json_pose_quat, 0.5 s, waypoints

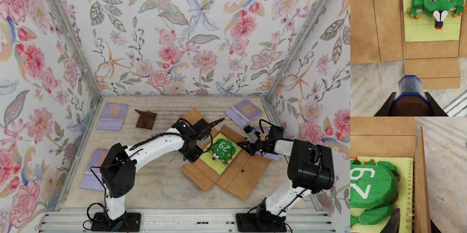R 371 -293 50, 53 61 -59, 74 -67 -2, 26. L 249 -15 136, 17 -18 -97, -72 -70 0, 36. Camera -136 65 878, 64 -1 -77, 0 -100 1
{"right": {"position": [0.371, -0.293, 0.050], "rotation": [0.190, -0.816, -0.360, -0.410], "gripper": 0.026}, "left": {"position": [0.249, -0.015, 0.136], "rotation": [0.049, 0.914, -0.386, 0.112], "gripper": 0.036}}

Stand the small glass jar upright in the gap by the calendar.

{"left": {"position": [0.265, -0.058, 0.107], "rotation": [0.041, 0.920, -0.370, 0.121], "gripper": 0.031}}
